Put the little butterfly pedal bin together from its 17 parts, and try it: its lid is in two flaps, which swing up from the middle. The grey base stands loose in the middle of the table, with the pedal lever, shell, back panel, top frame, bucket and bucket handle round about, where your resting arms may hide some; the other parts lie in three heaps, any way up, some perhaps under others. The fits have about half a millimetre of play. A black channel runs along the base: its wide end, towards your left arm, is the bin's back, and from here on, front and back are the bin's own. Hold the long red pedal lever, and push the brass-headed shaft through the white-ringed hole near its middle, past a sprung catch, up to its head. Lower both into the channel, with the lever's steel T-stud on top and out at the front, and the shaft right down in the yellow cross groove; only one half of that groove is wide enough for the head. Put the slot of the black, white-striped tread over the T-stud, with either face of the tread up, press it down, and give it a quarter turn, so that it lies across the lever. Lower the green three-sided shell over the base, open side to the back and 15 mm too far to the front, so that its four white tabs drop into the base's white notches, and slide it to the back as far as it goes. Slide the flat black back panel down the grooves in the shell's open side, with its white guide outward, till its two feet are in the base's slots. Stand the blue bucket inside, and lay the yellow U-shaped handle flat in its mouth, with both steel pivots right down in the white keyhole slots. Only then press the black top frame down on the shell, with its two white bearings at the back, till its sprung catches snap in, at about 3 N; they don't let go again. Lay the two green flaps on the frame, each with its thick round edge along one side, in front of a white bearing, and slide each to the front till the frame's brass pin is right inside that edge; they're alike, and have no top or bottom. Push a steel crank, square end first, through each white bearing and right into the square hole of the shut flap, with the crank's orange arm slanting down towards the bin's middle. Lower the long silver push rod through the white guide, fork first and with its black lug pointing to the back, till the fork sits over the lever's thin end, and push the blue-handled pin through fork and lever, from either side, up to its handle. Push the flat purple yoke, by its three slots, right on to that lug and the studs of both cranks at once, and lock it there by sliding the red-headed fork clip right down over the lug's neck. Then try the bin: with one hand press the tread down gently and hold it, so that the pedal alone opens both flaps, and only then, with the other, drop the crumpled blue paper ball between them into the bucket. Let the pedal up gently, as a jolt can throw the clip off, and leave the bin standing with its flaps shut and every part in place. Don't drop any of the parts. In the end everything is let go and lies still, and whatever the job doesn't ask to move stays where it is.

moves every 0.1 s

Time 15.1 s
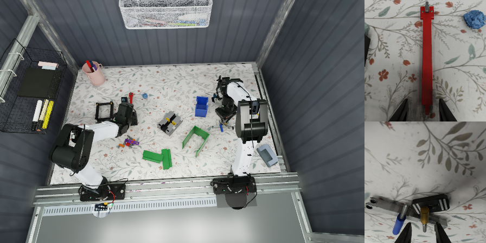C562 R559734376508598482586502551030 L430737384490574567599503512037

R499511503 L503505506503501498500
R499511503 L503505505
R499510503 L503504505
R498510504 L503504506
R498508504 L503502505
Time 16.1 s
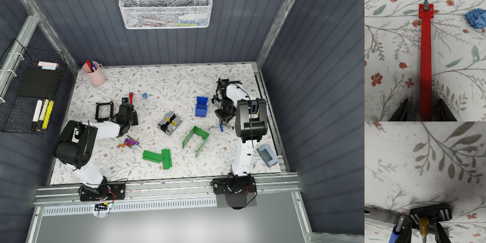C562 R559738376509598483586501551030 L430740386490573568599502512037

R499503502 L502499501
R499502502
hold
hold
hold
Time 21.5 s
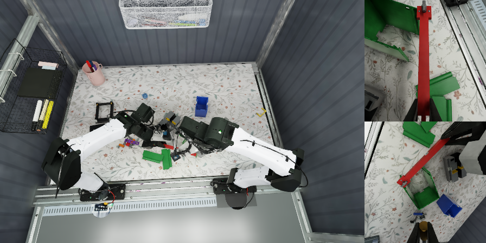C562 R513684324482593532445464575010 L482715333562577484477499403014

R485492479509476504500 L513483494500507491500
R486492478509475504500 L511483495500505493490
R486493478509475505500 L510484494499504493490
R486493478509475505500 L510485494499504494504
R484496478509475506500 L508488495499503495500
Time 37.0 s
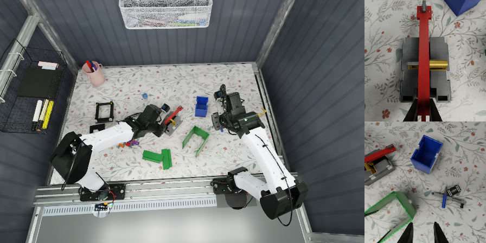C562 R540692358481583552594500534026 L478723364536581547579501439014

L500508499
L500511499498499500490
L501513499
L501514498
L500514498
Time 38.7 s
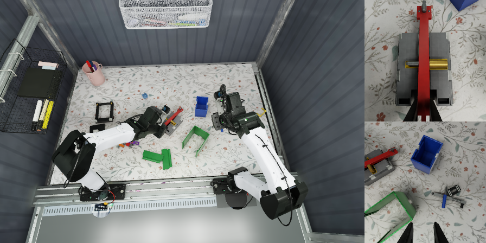C562 R540692358481583552594500534026 L479727364536581546579500439014

L500510500
L500511500
L500511500
L501510500500499499490
L500508500
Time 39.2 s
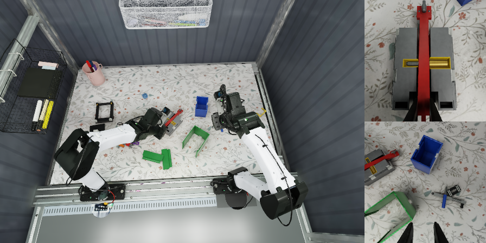C562 R540692358481583552594500534026 L479731364536581546580500439014

L500508500
L500508500
L500507500500500500504
L500505500500500500490
L500503500500500500495
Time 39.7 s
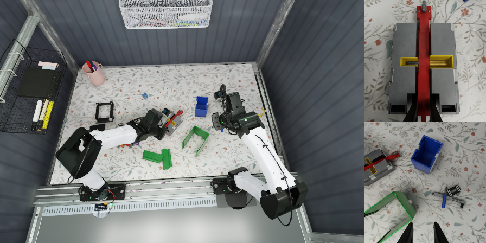C562 R540692358481583552594500534026 L479733364536581546580499440014

L500502500500500500495
L500501500500500500495
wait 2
L500500500
L500500500500500500514
L500500500500500500508
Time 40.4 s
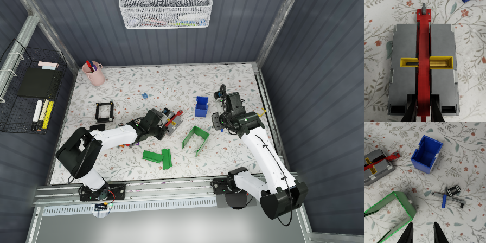C562 R540692358481583552594500534026 L479733364536581546580499440021

hold
hold
L498502498
L498502498
L499502498
R501504503498503500514 L497493499
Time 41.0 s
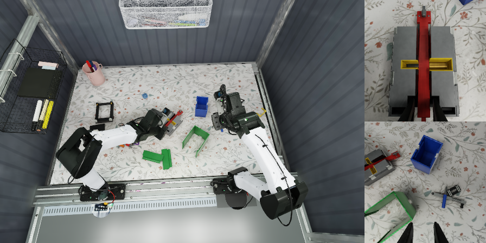C562 R540692358481583552594500534026 L479733364536581547580499440022

R503507506495507501514 L496485500
R507513512492513502507 L496473500
R510517516490518504500 L497460501502499499500
R512520517489521504500 L496453499505500496500
R513521518489523504500 L492455495506500495500
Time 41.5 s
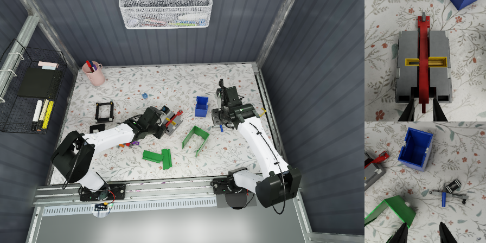C562 R542698364487589544598506518039 L478725363537580547580499440022

R513521518490524504500 L484460487508500493500
R514521517490524503500 L478466480509501492500
R511514511493518502500 L480477482507501494500
R511514510494517502500 L482475484510501492500
R512515509494518502500 L481474484513501491500
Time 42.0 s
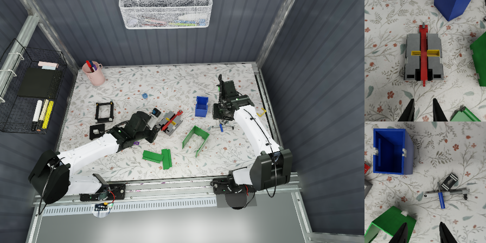C562 R546705370493593535599510493039 L471716355543573553579497439022

R511515509494517501500 L480477483513501491500
R512519510493518500500 L479475482515501489500
R513520509492519500500 L479476481518501487500
R513517508494517500500 L481482484515501489500
R515520508493519500500 L482485485516501489500
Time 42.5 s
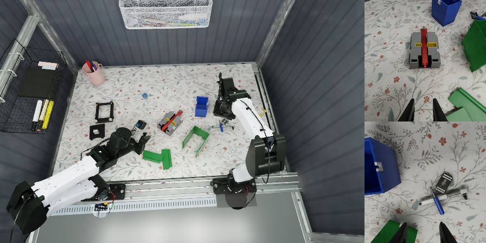C562 R550713374499596527596509472039 L462711344552558563578497438022

R517523507492521500500 L484486486518501488500
R519528509490524499500 L483492485518501488500
R520531507489525499500 L485493488517501488500
R515521503492518499500 L493489496513501492500
R514518500494517498500 L497488501509500495500
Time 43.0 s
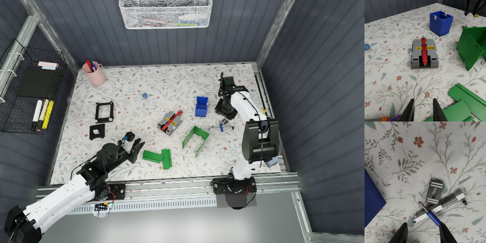C562 R555722378503599516586505448039 L456712337559540570577498436022

R513516499495515498500 L500487504506500497500
R513518500494515498500 L500488504505500497500
R512517498493513498500 L500489503505500498500
R509515497495510497500 L500490503505500498500
R507512496496507497500 L500491503504500499500
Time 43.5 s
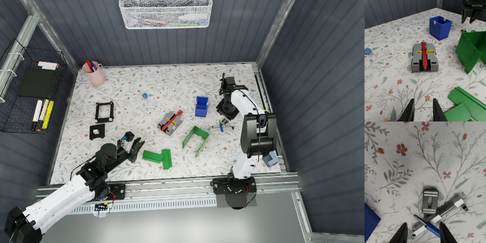C562 R558727380506599512577503437039 L457710338560537571577499436022

R506512495496505497500 L500495502
R507514494495504497500 L500498501
R507515493495504498500
R507516492495504498500
R506513491495504498500
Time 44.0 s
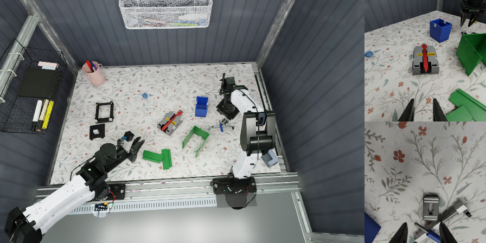C562 R559729381506599512575503434039 L457709338560536572577500436022

R505512490495503497500
R504511488494502497500
R504510488494501497500
R504510487494501498500
R503510488494501498500
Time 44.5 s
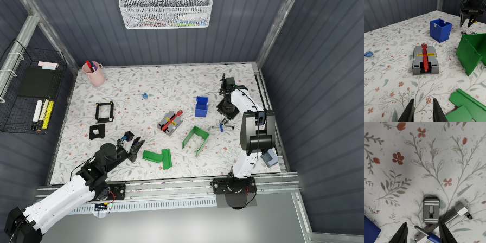C562 R560730382507599512574503433039 L457709338560536572577500436022

R503509488495501498500
R503507489496501498500
R502504492497500499500
R500500496
hold
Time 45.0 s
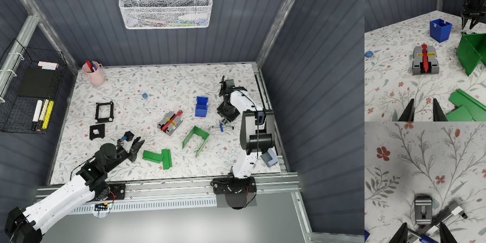C562 R561732379509599507574499432039 L457709338560536572577500436022

hold
hold
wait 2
R500503502501500500494
R501507503501500500494
R501511503
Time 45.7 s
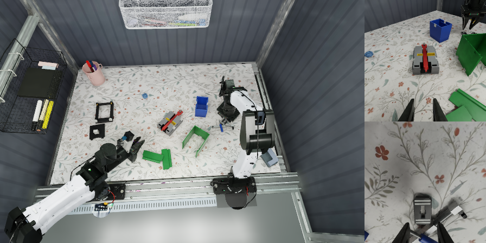C562 R561733379509599507574499432034 L457709338560536572577500436022

R501514504
R501512504
R501511504
R501510504
R501511504
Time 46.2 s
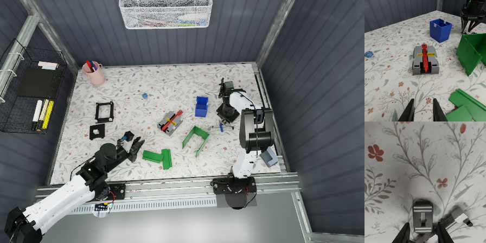C562 R561737379509599507574498432034 L457709338560536572577500436022

R501510504
R502510504
R502510503
R502508502
R501506502
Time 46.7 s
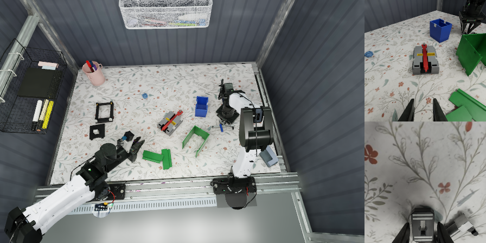C562 R561739379509599507573498432034 L457709338560536572577500436022

R501504503
R501503503
R501503502
R501503502
R501503501
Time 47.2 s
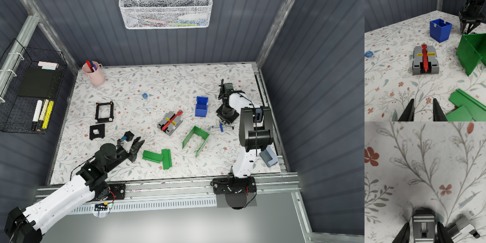C562 R561740380509599508573499432034 L457709338560536572577500436022

R500502501
hold
hold
hold
hold
R500500500500500499485
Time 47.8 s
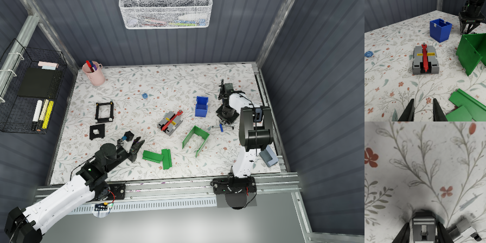C562 R561740380509599508573499432030 L457709338560536572577500436022

R500500500500500499485
R500500500500500500492
R500500500500501500494
R500500500500500500494
R499500500500500500494
R500491500500500500504
R500482500
R494470506
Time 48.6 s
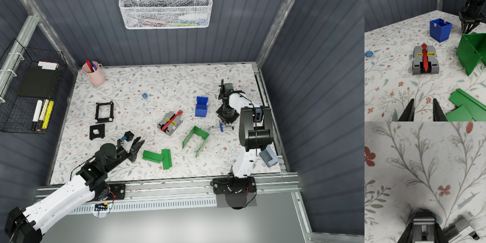C562 R561739379509599506573498432026 L457709338560536572577500436022

R488459515502499501500
R479451525504499503500
R470450527503498504500
R463452523501499505500
R460456519499499505500
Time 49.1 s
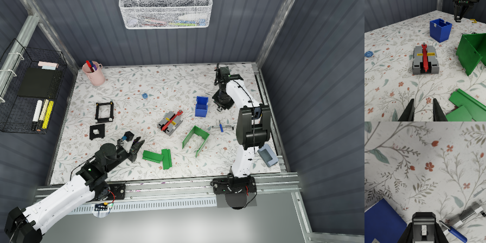C562 R552721393507599515576505435026 L457709338560536572577500436022

R457458512497499506500
R455458509497499507500
R454467503496499507500
R454476498494500506500
R459484494493500505500
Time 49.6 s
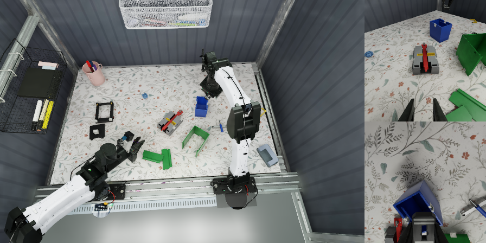C562 R535707400501599517578510438026 L457709338560536572577500436022

R459496494492500505500
R459505493491500505500
R459509494491500504500
R459516494491500504500
R460519492491500503500
